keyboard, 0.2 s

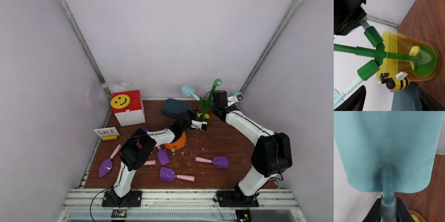R 375 564 556, 57 39 72, 43 60 -67, 19. L 192 637 486, 69 22 69, 3 94 -34, 79. Camera 800, -1 77 64, 100 1 0

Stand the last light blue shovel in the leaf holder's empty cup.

R> s1 i1 j1 x19 L> a3 r1 k1 x4
